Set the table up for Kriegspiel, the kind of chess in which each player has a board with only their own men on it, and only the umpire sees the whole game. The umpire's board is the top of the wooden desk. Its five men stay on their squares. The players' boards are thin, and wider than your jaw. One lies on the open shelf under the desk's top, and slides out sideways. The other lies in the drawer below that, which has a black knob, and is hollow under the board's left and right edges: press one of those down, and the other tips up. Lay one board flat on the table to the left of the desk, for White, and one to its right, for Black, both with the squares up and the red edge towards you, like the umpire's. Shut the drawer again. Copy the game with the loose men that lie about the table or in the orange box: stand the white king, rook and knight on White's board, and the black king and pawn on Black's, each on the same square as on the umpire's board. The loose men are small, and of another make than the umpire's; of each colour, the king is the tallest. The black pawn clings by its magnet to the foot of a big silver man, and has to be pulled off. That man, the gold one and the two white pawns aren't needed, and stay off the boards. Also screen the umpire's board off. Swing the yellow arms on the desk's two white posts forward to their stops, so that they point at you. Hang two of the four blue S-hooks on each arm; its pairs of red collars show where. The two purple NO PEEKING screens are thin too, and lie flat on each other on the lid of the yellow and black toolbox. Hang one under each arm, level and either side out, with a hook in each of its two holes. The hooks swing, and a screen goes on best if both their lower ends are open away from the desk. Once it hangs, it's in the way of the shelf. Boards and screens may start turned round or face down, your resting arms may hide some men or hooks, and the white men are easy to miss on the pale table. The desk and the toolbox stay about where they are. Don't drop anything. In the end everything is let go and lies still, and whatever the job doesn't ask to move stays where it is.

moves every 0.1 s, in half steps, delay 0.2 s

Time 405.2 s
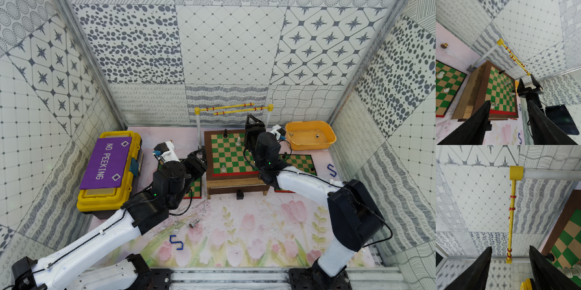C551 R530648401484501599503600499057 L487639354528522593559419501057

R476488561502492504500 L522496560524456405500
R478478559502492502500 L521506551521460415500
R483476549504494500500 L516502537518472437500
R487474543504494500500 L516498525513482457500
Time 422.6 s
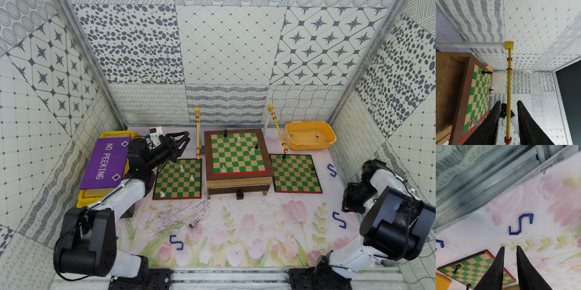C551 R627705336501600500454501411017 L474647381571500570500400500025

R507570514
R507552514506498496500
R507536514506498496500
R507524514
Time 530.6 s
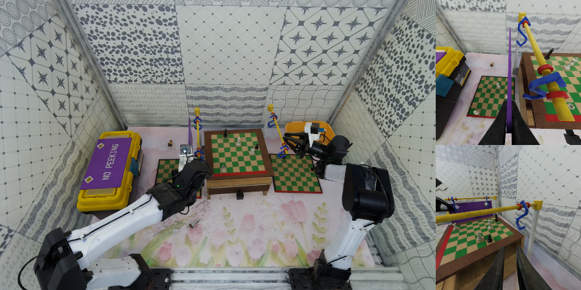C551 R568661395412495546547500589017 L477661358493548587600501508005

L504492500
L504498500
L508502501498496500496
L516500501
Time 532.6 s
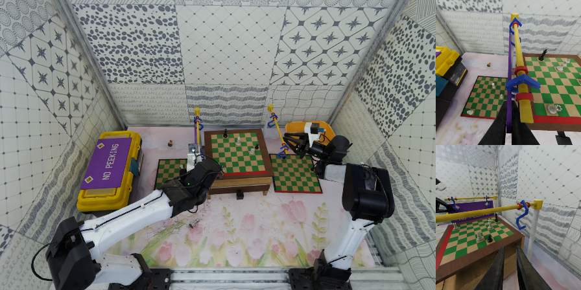C551 R568662395412495547547500589017 L483661359492548588600500509005

L498512498
L498508498
hold
hold
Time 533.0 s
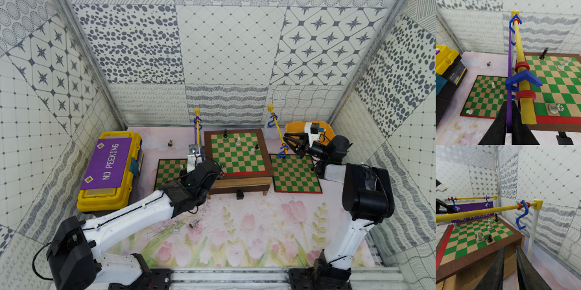C551 R568662395412495547547500589017 L483662359492548587600500509005

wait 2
L504498500
L508496501
L512498501
L516498503
L516498503
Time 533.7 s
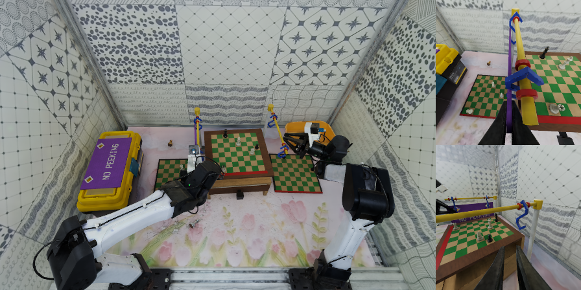C551 R568662395412495547547500589017 L483663359492548587600500509005

L514500503
L510502501
L508504499
L504510498
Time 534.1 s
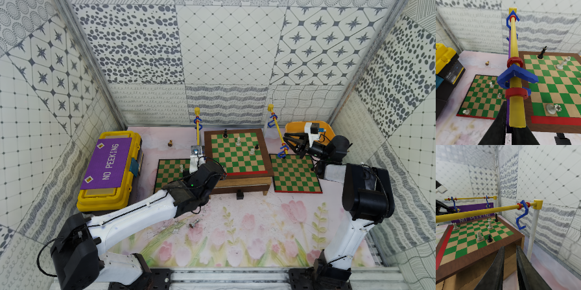C551 R568662395412495547547500589017 L485664359492548588600499509005

L500514498
L500514496
L500514496
L498514496496502506496
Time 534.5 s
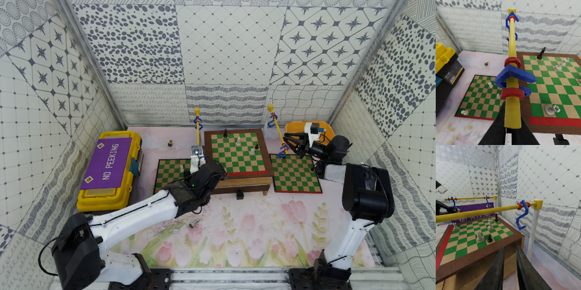C551 R568662395412495547547500589017 L486664360492547588600498510005

L498514496496502506496
L498514496496502506496
L498514494496502506496
L498514494496502506496
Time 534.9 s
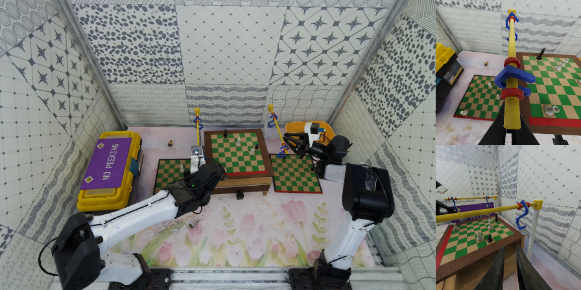C551 R568662395412495547547500589017 L486664360493547588599497510005

L498514494496502506496
L498514494496502506496
L498512496496502506496
L498512496494502506496
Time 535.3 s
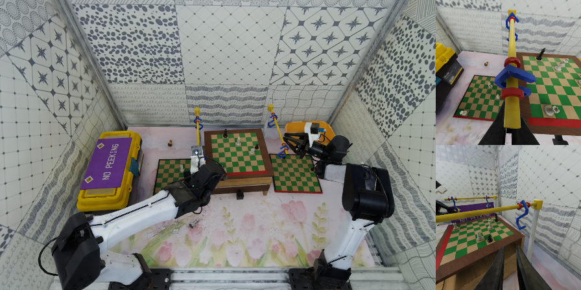C551 R568662395412495547547500589017 L486664360492546588599497510005

L498512496494502506496
L498512496494502506496
L498510496496502504496
L498510496
L498510496
L498510496
L498510498
L498508498
L498508498
L498508498
L498508498
L498508498
L498508498
L498506496
L496504494496500504496
L498498494
L500494494
L500494496
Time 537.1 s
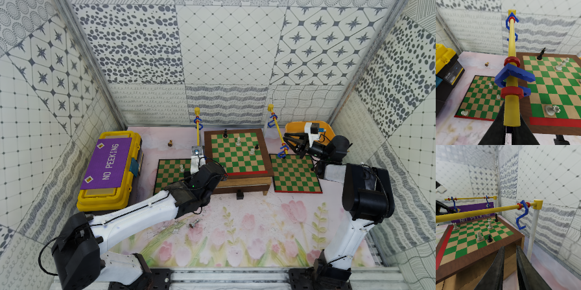C551 R568662395412495546547500589017 L486664360492546588600499510005

L500494498
L502494500
L502494500
L502494500
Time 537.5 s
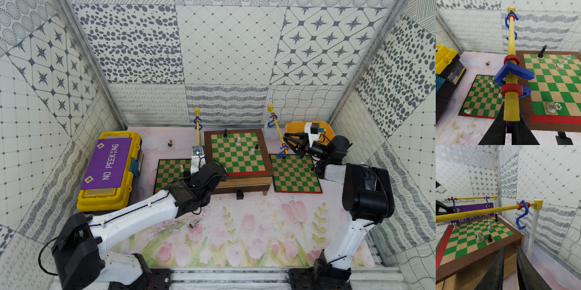C551 R568662395412495546547500589017 L485664359491548587600502509005

L502494500
L502494500
L504494502
L504494502
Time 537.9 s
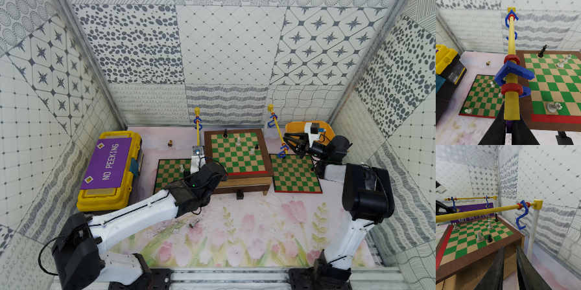C551 R568662395412495547547500589017 L485664359491548587600502509005

L504494502
L502494502
L502494502
L502494502
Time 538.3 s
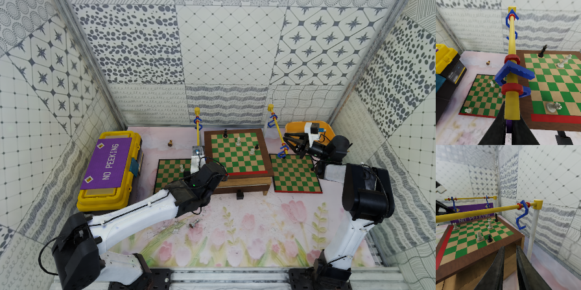C551 R568662395412495546547500589017 L485664359491548587600502510005

L502494502
L502494502
L502490502500500496495
L502484502
L502486502
L500488504
L500488504
L500488504
L500488504
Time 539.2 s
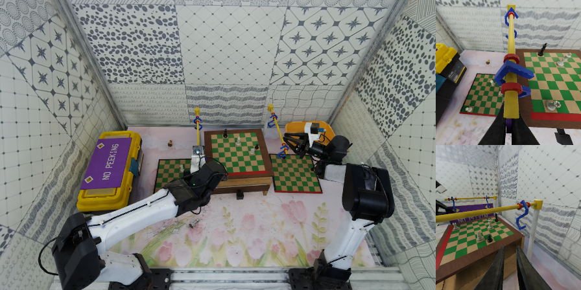C551 R568662395412495546547500589017 L485664358491550586600502509005

L500488504
L500488504
L500488504
L500488504
L500490504
L502490504
L502490504
L502490504
L502490504
L502490502
L502490502
L502490502
L500490504
L496486506502500498496
L493482508
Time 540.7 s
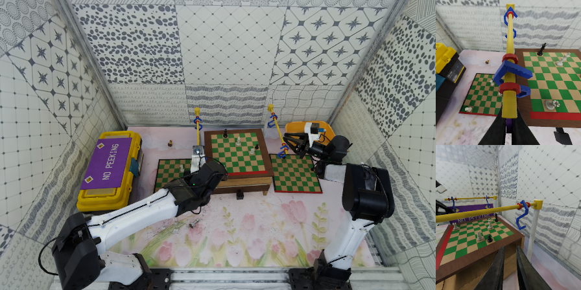C551 R568662395412495546547500589017 L486664358492550586600502508005

L496482506
L494486504
L494490502
L494490502
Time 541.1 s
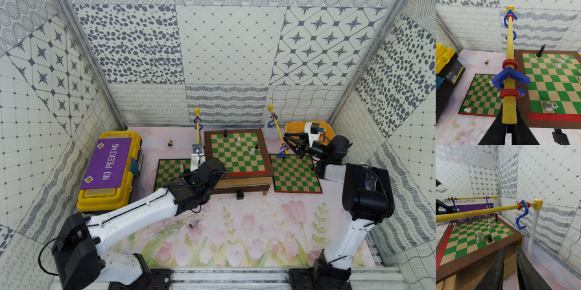C551 R568662395412495546547500589017 L486663359493550586600500508005

L494490502
L494490500
L494490500
L496492500
